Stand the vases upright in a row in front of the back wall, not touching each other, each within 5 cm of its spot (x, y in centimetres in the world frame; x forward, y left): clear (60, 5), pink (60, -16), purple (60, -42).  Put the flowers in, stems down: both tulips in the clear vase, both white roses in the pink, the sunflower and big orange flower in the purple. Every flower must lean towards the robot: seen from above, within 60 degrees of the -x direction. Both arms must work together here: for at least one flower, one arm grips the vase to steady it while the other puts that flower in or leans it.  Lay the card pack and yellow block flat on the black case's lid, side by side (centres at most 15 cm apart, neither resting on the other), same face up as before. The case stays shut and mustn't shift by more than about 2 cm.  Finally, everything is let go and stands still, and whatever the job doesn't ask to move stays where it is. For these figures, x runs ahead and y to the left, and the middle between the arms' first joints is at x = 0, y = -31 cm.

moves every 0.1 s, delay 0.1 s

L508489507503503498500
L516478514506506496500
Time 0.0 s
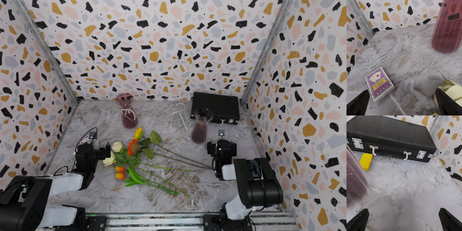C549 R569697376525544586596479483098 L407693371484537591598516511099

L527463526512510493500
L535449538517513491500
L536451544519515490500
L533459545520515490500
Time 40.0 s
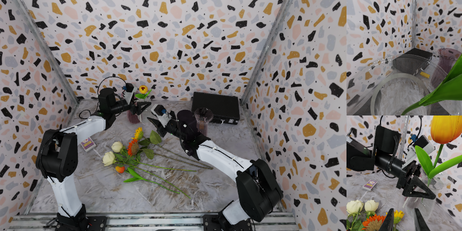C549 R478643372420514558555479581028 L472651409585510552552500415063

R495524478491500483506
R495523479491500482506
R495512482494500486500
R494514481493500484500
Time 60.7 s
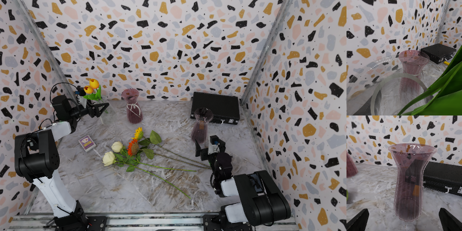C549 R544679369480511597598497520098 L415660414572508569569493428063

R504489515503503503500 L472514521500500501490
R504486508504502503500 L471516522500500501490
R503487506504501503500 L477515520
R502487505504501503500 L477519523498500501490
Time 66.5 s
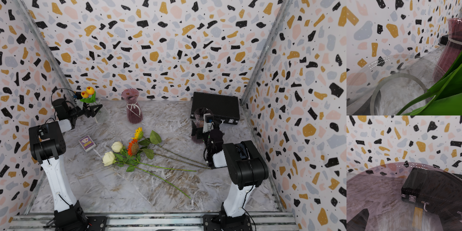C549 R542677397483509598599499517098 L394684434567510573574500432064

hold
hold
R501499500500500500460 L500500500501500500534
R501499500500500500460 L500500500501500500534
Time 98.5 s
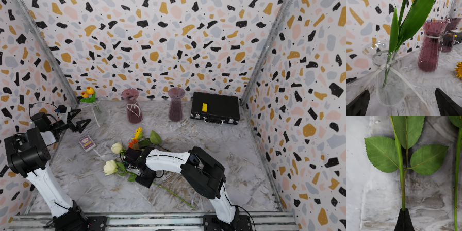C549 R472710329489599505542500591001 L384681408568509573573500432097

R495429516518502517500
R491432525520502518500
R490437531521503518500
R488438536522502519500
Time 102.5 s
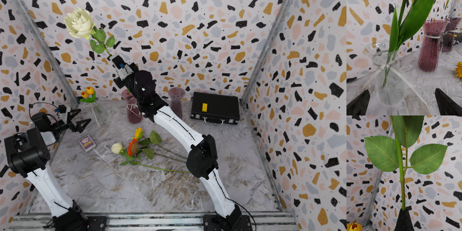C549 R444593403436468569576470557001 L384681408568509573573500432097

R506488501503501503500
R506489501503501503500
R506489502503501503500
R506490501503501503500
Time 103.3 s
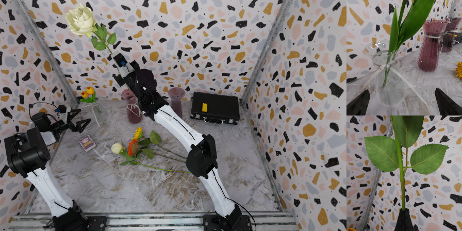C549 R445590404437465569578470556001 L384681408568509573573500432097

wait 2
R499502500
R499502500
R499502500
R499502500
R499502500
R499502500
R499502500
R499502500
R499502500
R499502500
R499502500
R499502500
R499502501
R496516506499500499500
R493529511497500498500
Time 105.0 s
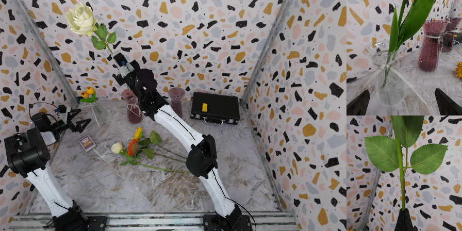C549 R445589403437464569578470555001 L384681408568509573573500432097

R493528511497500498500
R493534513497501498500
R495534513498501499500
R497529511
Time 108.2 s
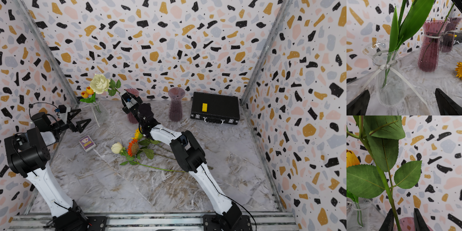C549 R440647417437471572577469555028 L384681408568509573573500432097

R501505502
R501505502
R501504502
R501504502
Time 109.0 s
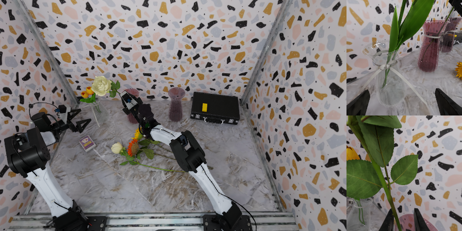C549 R440649417437473572577470556028 L384681408568509573573500432097

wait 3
R510499489
R520499478
R519493478
R524463473507499505500
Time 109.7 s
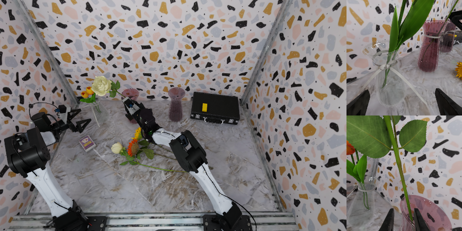C549 R442662415435483574575469558028 L384681408568509573573500432097

R528441468511499509500
R530440466511499509500
R524446467505498503500
R519457469499497496500
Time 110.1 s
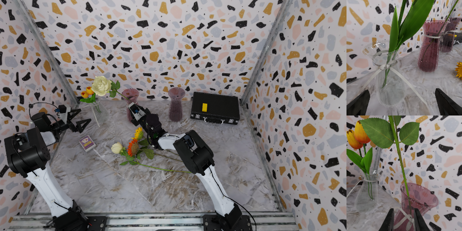C549 R450660407435483574575469558028 L384681408568509573573500432097

R514471468493496489500
R511482468490496485500
R507496467487495482500
R504510465485495479500
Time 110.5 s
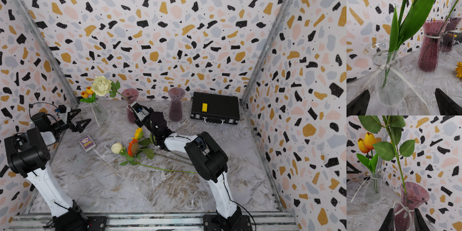C549 R456654399433495574571468562028 L384681408568509573573500432097

R503519464483494477500
R502521461482494477500
R502521458482493477507
R504520457483493477507
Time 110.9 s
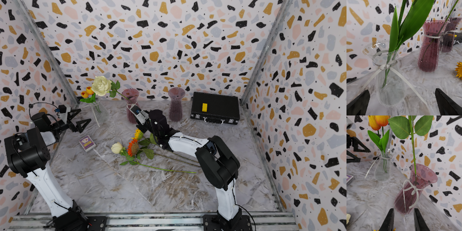C549 R458661391433522571563466570029 L384681408568509573573500432097

R505518457483493477500
R505514458483494478500
R505507460484494479500
R506502460485494480500
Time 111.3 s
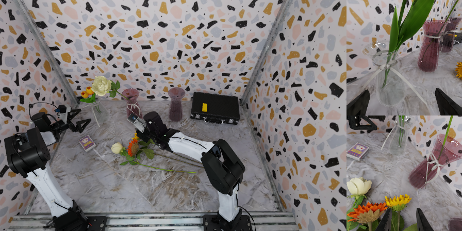C549 R460672380438552559551469580034 L384681408568509573573500432097

R508501461485494479500
R509502460485494479500
R509505461484494479500
R510513461483494478500
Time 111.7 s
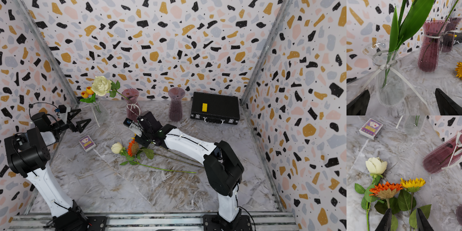C549 R461674370447571546542474587034 L384681408568509573573500432097

R511524462481494476500
R512532461480494474500
R512538461480494474500
R512538461480494475500
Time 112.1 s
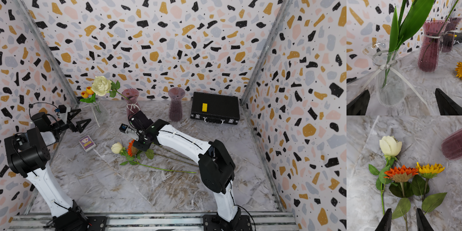C549 R462681362462587530534483592034 L384681408568509573573500432097

R511539467483493478500
R509537473485494482500
R508531478488494486500
R504523482490494489500
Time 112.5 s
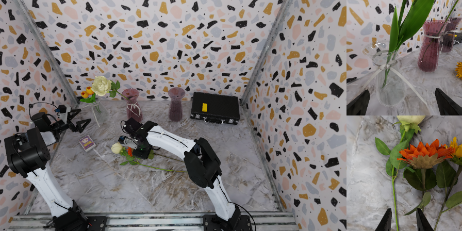C549 R465695355481597514529492595034 L384681408568509573573500432097

R500509485494494494500
R497505488495494496500
R497504488496495497500
R497507490496495498500
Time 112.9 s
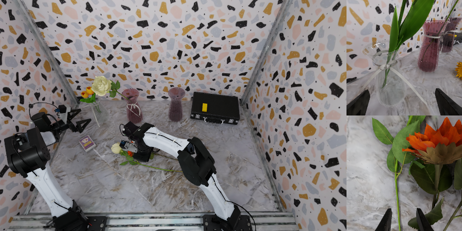C549 R466701354488599508527496596034 L384681408568509573573500432097

R498508489496495498500
R497507489496495498500
R497508490496495498500
R497509490496495498500
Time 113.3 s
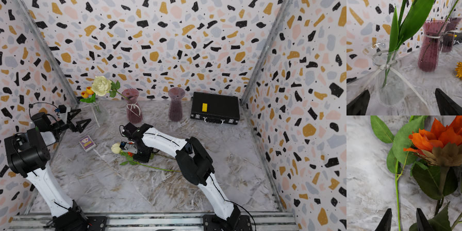C549 R466704353490599506526497596034 L384681408568509573573500432097

R497508490497495498500
R496503491497495499500
R496499491498495500500
R495498491498495500500
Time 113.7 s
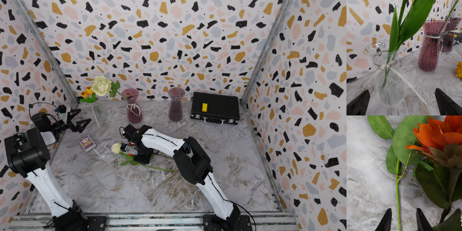C549 R467707353492600504525498597034 L384681408568509573573500432097

R495497491498496500500
R495497491498496500500
R495497492498496500500
R496497492498496500500
R499498495
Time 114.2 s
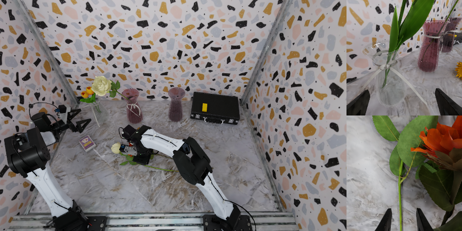C549 R466707352491600504523499597035 L384681408568509573573500432097

R501499497
R502499499
hold
hold
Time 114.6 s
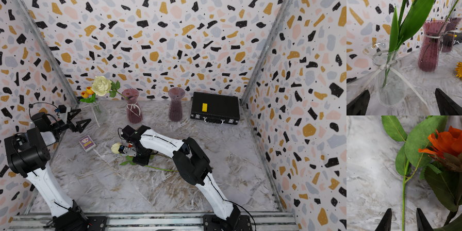C549 R465707351491600502521500598035 L384681408568509573573500432097

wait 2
R499508501
R499514501
R499519500
R499521499
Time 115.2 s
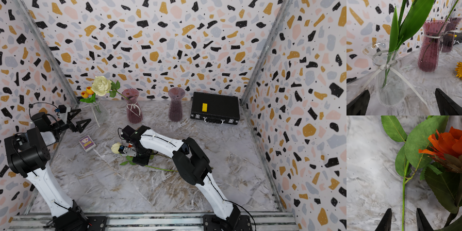C549 R465708351491600502521500598035 L384681408568509573573500432097

R500520499
R500518499
R500516499
R500516499
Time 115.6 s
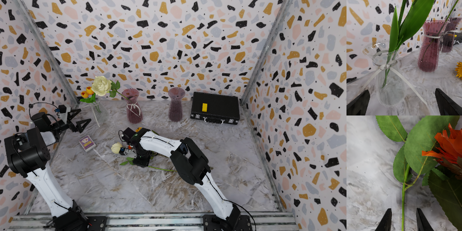C549 R465712351491600502521500598035 L384681408568509573573500432097

R500516499
R501516499
R501513498
R501510498
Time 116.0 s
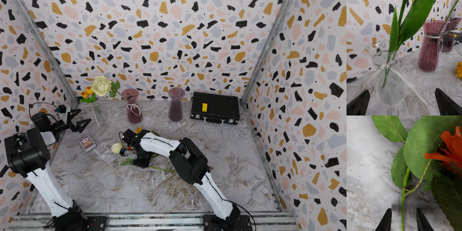C549 R465715351491600502521500598035 L384681408568509573573500432097

R501508498
R501507498
R502507497
R502507497
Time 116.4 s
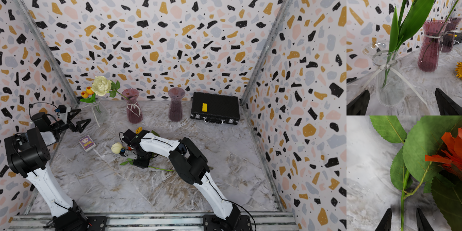C549 R465715351491600502521500598035 L384681408568509573573500432097

R502506497
R500503499
hold
hold
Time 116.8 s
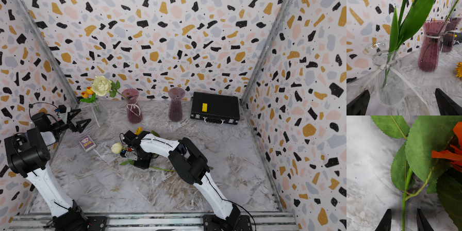C549 R465717351491600502521500598035 L384681408568509573573500432097

R500501500500501500466
R500501500500501500466
R500501500500501500486
hold
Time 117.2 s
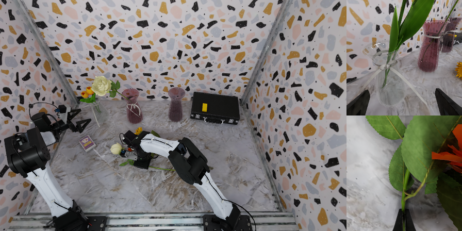C549 R465717351491600502521500598004 L384681408568509573573500432097

hold
hold
hold
hold
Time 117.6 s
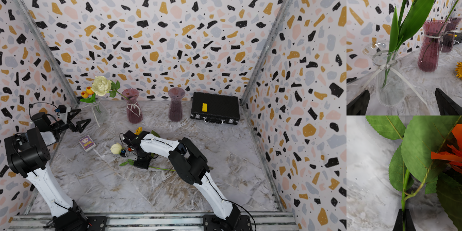C549 R465717351491600502522500598004 L384681408568509573573500432097

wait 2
R498497488
R496492477
R495480472
R494469470
R497456478
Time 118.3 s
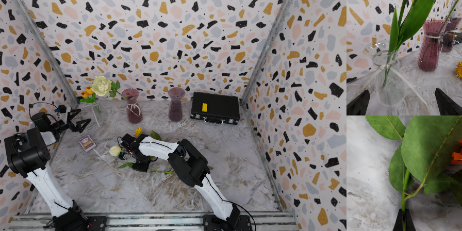C549 R464716346492600503522499598004 L384681408568509573573500432097

R501443488
R500432496502501505498
R497427500504501508498
R497425499507500513498
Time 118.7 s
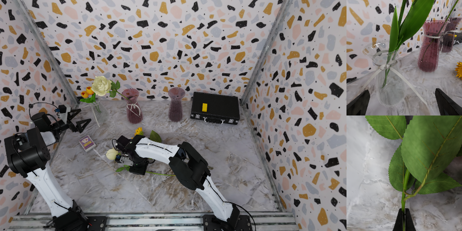C549 R463708340494600501521500598004 L384681408568509573573500432097

R496426498509500516498
R497435497510500516498
R494438496511499518498
R490440496513499519498
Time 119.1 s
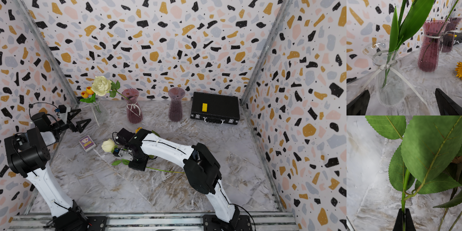C549 R463692340483598508521496598004 L384681408568509573573500432097

R489446498512499518498
R487440501514499520498
R486436504516499521498
R488443505515500519498
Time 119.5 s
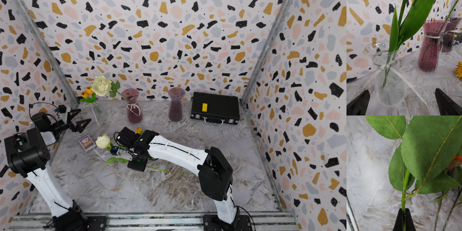C549 R461681337469594515520491598004 L384681408568509573573500432097

R487439507516500520498
R487436510517501522498
R490443510515501519498
R490438513515501521498
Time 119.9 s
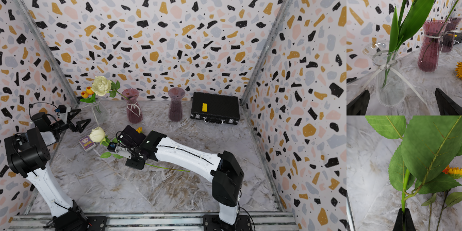C549 R458670337456587524521483596004 L384681408568509573573500432097

R489433516516501523498
R491440515515501521498
R493435519516501522498
R494432522517501523498
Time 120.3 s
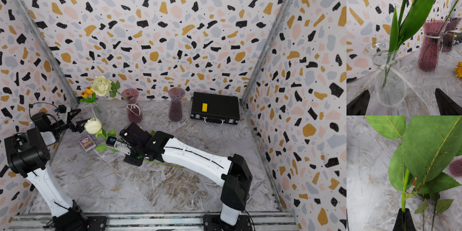C549 R455660339444577531523478595004 L384681408568509573573500432097

R496435522516501522498
R499431526516502523498
R500428527516502524498
R500431524515501523498
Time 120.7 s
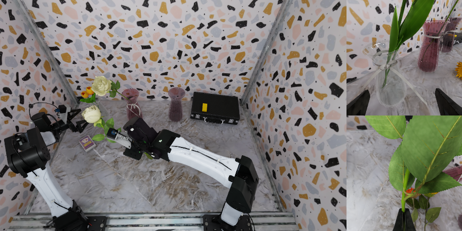C549 R454650344435565539528473592004 L384681408568509573573500432097

R501429525515501524498
R501426525516500525498
R502427523516500524498
R504424524516500525498
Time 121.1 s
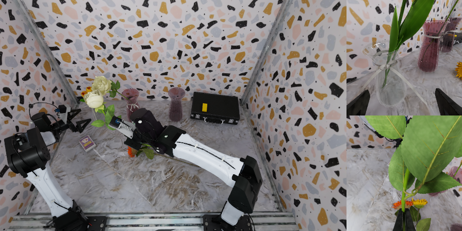C549 R453640352427551545535471589004 L384681408568509573573500432097

R505422524516500525498
R506422523516500524498
R507420525517501525498 L509499498501500499500
R505430516515500521498 L509499498
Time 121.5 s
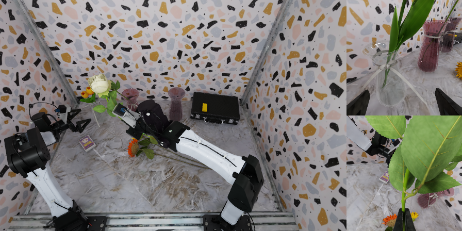C549 R453631360421536550541470586004 L384681408568509573573500432097

R505427518515500522498 L517499496502500498500
R505427520514500522498 L522495498503501498500
R505424527515501524498 L534493499505501498500
R506424530515502524498 L541489501506501498500
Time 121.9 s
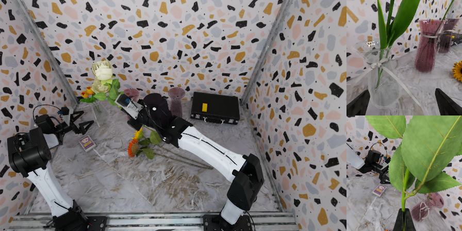C549 R454621366417521552545469584004 L389683406569508572573498431097

R505426530515501524498 L544488502508500497500
R504427530515501524498 L544486506509500497500
R504427531515501525498 L541486510510499496500
R504428532515501525498 L540490512509499495500
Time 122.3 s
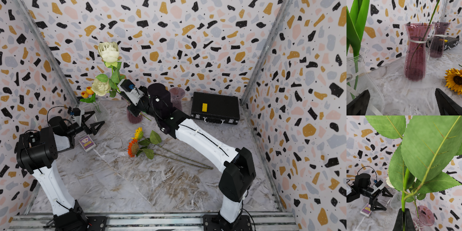C549 R452610377416503555552470580004 L405682407572503570570498428097

R507439520512501520498 L526498509506498496500
R505442521512500519498 L525505508504498495500
R504445521511500518498 L525505508504498495500
R502444525512500519498 L527505509504499494500
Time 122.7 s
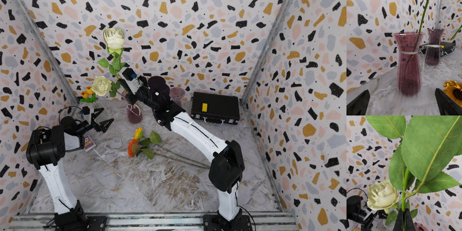C549 R450602387417489555556474579004 L416680409573496568568501427097

R505453524510501517498 L528504508504500494500
R506459519508501514498 L521500509504499496500
R506460513508501513498 L512496511505498497500
R508460509508501512498 L506494512505497498500
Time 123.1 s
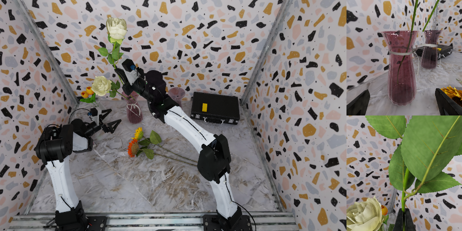C549 R446598396419478554559477578004 L425683411575492566566499425097

R509463506507501510498 L504496511504497498500
R510466506507501509498 L505500509502498498500
R511468506506501509498 L506501508502498498500
R511470507506502508498 L506501508502499498500
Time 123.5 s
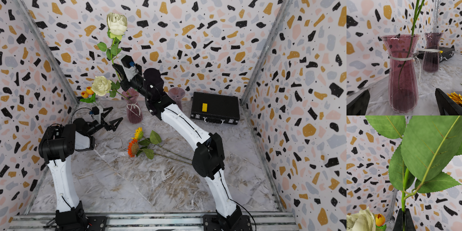C549 R445595399420473553559479578004 L427682413574489566567501425097

R511471507506502508498 L506501507502499498500
R511471505506502507498 L504500507
R513473502505502506498 L502500505
R514474500505502505498 L501500505
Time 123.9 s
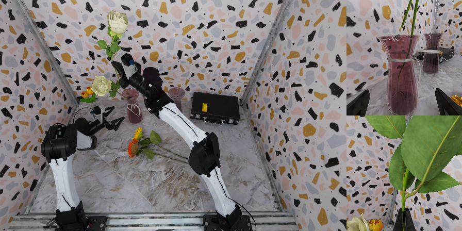C549 R443594401421469553560479578004 L429682414575488566566501425097

R514475500504502505498 L500501504
R514474500505502505498 L500501504
R514475500505502505498 L500501504
R513478499504502504498 L501501503
